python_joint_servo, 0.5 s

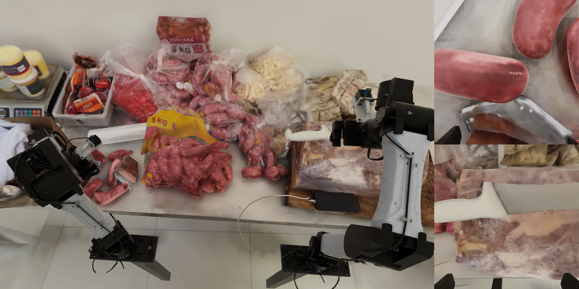R joints -12 77 97 -84 -5 -11, 275 -355 306, 43 0 -90, -1 -100 0, 94. L joints 45 103 61 -38 18 79, 281 511 35, 34 -11 -94, -58 -81 -11, 79. Camera -159 -8 914, 54 4 -84, 6 -100 0
right.servo_j([-0.214, 1.351, 1.697, -1.473, -0.084, -0.186])
right.gripper.move(0.094)
left.servo_j([0.778, 1.798, 1.064, -0.665, 0.323, 1.386])
left.gripper.move(0.079)

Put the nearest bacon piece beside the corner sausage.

left.servo_j([0.783, 1.801, 1.046, -0.654, 0.383, 1.383])
left.gripper.move(0.080)
